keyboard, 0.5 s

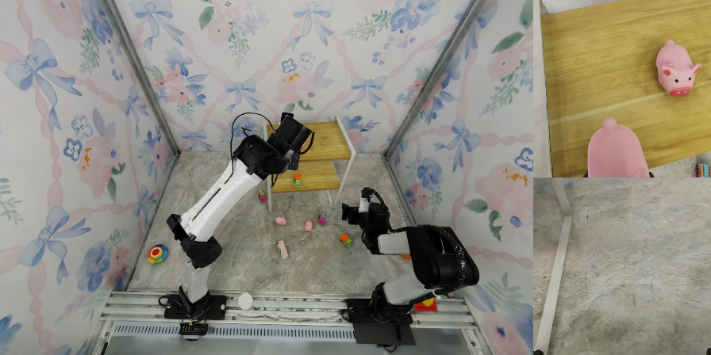R 369 807 498, -2 45 89, 100 3 1, 93. L 49 487 494, 14 61 78, 98 2 -20, 27. Camera 869, 0 78 63, 100 1 0

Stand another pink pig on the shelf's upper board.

L> d4 f15 w14 x4
